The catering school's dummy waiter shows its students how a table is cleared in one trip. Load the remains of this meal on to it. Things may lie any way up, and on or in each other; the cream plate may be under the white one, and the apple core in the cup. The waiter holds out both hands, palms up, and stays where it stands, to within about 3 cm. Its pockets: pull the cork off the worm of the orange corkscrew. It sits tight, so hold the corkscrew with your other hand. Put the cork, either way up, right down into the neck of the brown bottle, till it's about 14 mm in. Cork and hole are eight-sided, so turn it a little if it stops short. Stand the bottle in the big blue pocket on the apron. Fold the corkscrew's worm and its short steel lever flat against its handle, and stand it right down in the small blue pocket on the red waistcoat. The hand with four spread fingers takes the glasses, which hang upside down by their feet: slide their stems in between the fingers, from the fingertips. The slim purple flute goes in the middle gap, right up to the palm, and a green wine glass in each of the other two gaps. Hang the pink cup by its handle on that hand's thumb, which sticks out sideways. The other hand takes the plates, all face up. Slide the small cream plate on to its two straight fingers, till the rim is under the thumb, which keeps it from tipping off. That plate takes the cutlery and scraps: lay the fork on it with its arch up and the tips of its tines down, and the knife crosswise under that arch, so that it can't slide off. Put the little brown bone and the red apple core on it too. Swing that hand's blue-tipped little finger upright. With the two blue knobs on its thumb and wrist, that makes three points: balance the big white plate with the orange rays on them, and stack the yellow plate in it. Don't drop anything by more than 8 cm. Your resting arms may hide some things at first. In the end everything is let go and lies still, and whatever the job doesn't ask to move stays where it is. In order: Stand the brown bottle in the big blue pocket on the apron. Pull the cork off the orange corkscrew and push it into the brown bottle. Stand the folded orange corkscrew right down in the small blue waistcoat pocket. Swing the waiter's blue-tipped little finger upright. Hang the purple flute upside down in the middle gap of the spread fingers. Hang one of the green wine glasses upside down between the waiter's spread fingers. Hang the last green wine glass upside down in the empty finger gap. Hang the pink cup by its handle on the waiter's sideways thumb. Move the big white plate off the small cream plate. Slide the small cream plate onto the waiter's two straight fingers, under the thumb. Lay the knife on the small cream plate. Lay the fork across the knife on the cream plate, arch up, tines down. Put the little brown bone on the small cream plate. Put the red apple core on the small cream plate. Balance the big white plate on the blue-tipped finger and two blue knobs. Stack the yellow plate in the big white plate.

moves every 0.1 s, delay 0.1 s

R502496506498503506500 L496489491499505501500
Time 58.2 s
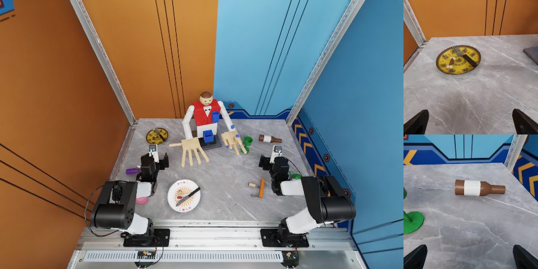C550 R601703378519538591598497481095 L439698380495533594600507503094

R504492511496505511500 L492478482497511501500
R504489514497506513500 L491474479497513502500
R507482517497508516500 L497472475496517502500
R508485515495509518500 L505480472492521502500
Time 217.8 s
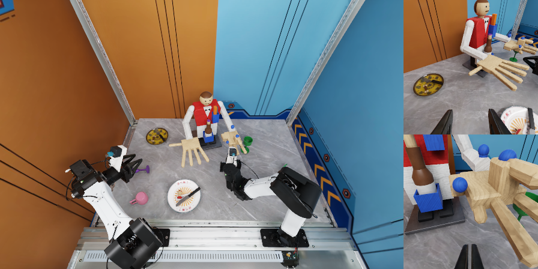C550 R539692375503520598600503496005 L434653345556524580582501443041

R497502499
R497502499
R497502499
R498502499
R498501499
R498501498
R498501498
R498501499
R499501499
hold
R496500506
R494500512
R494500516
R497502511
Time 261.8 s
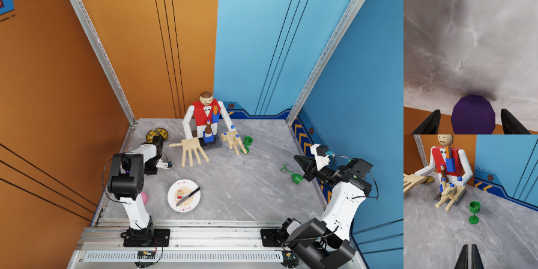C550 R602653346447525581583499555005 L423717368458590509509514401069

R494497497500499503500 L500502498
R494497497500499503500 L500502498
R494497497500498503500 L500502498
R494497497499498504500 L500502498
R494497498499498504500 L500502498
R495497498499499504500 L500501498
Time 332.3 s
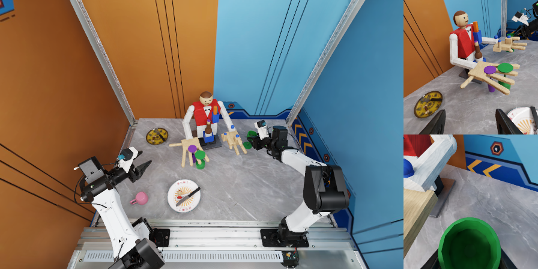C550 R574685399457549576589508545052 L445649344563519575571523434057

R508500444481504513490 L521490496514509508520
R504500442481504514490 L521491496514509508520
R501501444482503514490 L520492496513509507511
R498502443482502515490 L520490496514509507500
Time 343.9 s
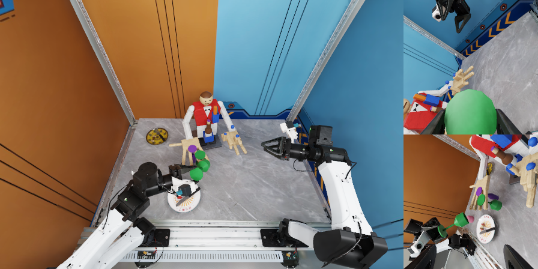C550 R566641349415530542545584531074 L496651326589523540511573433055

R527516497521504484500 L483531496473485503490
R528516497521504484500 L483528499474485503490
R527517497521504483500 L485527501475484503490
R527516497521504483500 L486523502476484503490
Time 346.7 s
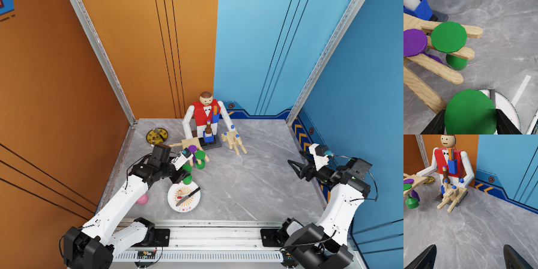C550 R601652346447525581583497556074 L483678344555573540559500419055

R499503498497500505500 L502490502503503498490
R499503498497500505500 L502490501503503498490
R498503499497500505500 L503490502503503498490
R498503499497500505500 L502490502503503498490
R498503499498500505500 L502490502503503498490
R498503499498499504500 L502490501503503498490
R498503499498499504500 L502490502502503498490
R498502499498499504500 L502490501502503498490
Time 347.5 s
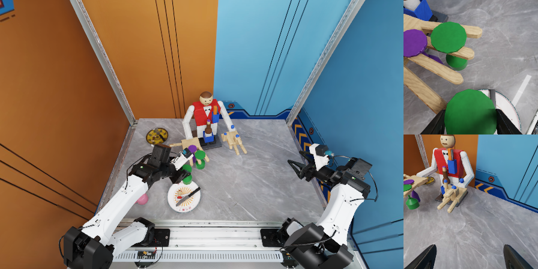C550 R601652346447525581583498556074 L483678344556573540558501419055

R498502499498499504500 L502490501502503498490
R498502499498499504500 L502490501502503498490
R498501499499499503500 L502490501502503498490
R499501499499500503500 L502490501502503498490
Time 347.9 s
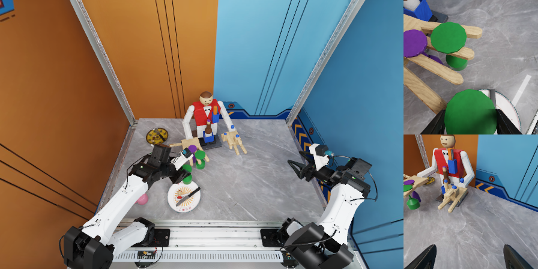C550 R600652346446525581583499556074 L483678344556573540558500419055

R499501499499499503500 L502491501502502498490
R498501499499499503500 L502491501502502498490
R498501499499499503500 L502492501502502498490
R499501499499500503500 L502493500502502498490
R499501499499500503500 L502493500502502498490
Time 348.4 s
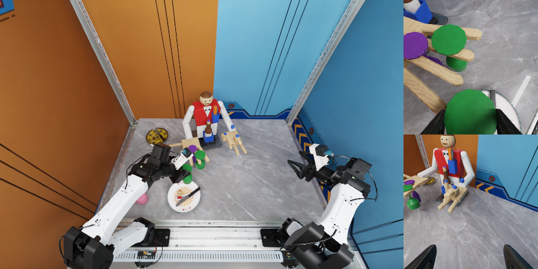C550 R600652346446525581583499556074 L483677344556572540558500418055

R499501499499500503500 L501493501502502498490
R499501499499500503500 L501493501
R498501499499500503500 L501493504
R498501499499500503500 L502494506
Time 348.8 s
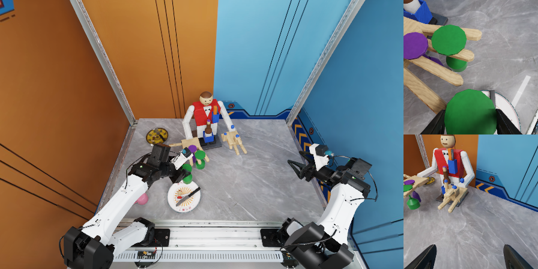C550 R601652346446525581583499556074 L483677344557572540558500418055

R498501498499499503500 L502494508
R498502498499499503500 L502493509502502499490
R498502499498499503500 L501492510503502498490
R499502499498500503500 L502491510503502498490
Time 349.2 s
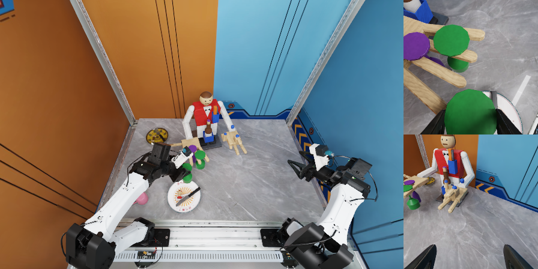C550 R600652346446525581583499556074 L483678346556572540558500418055

R499502499498500503500 L502492509503502498490
R499502499498500503500 L502492510503502498490
R499502499499500503500 L502492509503502498490
R499502499499500503500 L502493510503502498490
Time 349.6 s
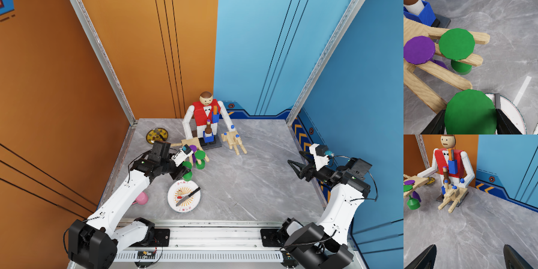C550 R600652346446525581583499556074 L483678348557572540558500418055

R499502499499500503500 L502493510503502498490
R499502499498500503500 L502492510502502498490
R499502499498500503500 L502492510502502498490
R499502499498499503500 L502492510503502498490
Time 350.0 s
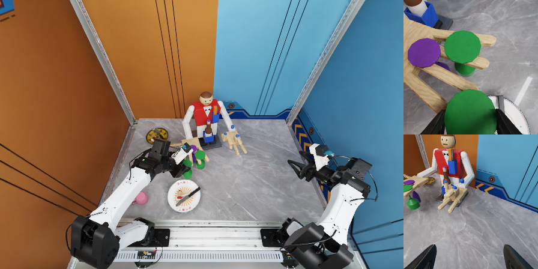C550 R600652346446524581583499556074 L483678351557572540558500419055

R499502499498500503500 L502493509503502498490
R499502499498500503500 L502493509502502499490
L502492510502502498490
L502492510503502498490
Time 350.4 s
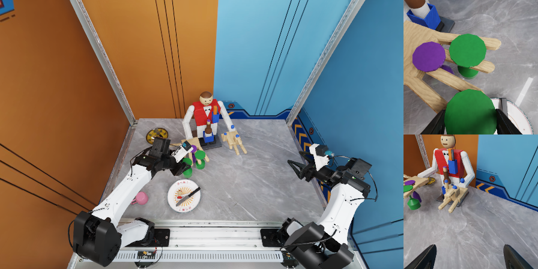C550 R600652346446525580583500556074 L483678353557572540558500419055

L501494509503502498490
L501494509502502499490
L502494509502502499490
L502493510502502498490
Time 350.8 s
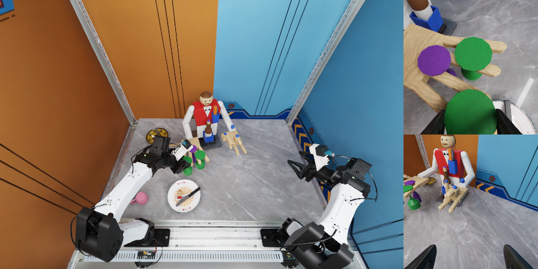C550 R600652346446525580583500556074 L483678356557572541558500419055

L501493510502502498490
L501493510502502498490
L501493510503502498490
L502493510503502498490
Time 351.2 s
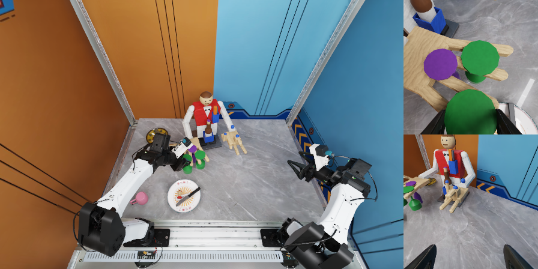C550 R600652345446524580583501556074 L483678358557571541558500419055

L502493509502502498490
L502493507502502498490
L502493505502502498490
L502494502502502499490
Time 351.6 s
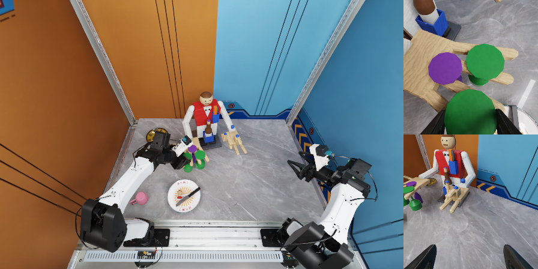C550 R600652345446524580583502556074 L483678360557571541558500419055

L502494502502502499490
L502494502502502499490
L502494502502502499490
L502494502502502499490
L502494502502502499490
L501495501
L501497501
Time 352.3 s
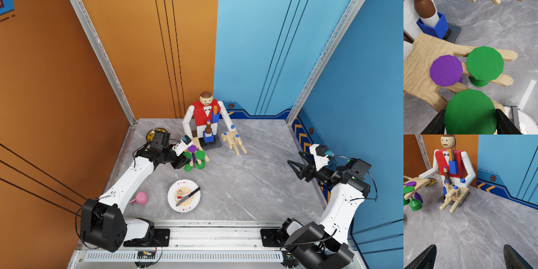C550 R600652345446524580583502556074 L483677361558570541557501418055

hold
L500502500
L500505500
L500507500
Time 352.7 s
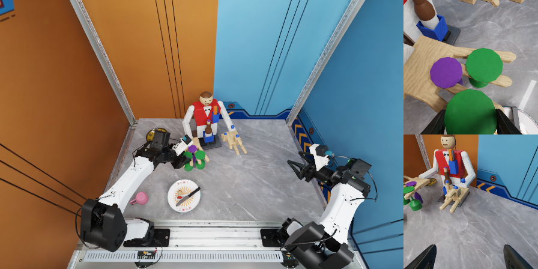C550 R600653345446524580583502556074 L483676361559570541557501418055

L499510499
L499515498
L499517497
L498518496
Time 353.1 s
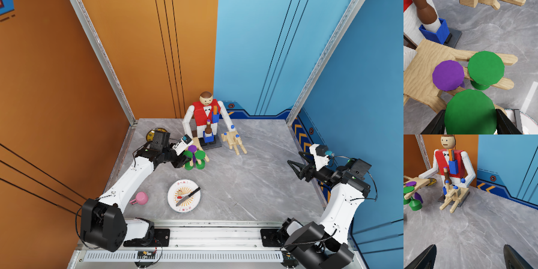C550 R600653345446524580583502556074 L484677362559569543557502418055

L498518497
L498516497
L499514497
L499511496
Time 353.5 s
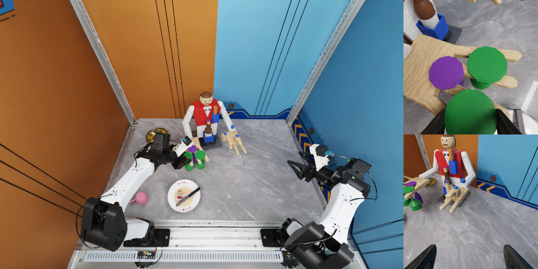C550 R600653345446524580583502556074 L483679362559569542557502418055

L499510496
L499511495
L499511495
L498511495
L498511495
L498511495
L499511495
L499511495
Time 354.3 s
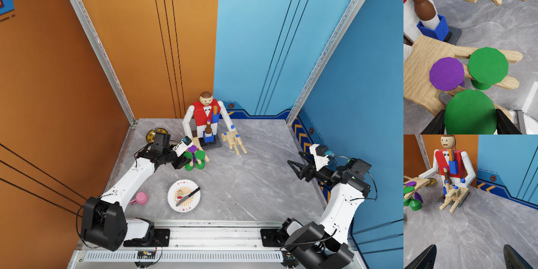C550 R600653345446524580583502556074 L483679362559568543557503418055

L499509496
L498508496
L499504498498500500490
L500500500500500500490
L500500500500500500514
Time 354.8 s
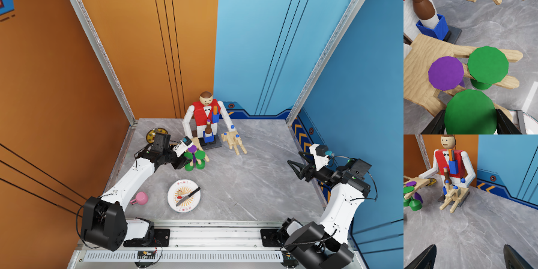C550 R600653345446524580583502556074 L484680362559568543556502418055

L500500500500500500511
L500500500500500500509
hold
hold
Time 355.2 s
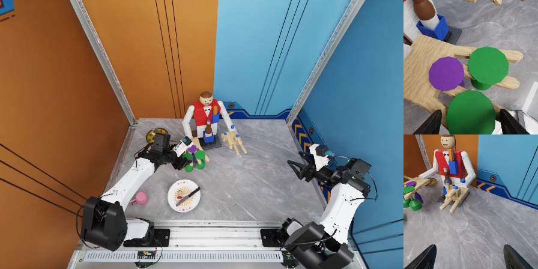C550 R600653345446524580583502556074 L484679362559568543556502418066

hold
L494494495
L488487491
L479476483
L473464476
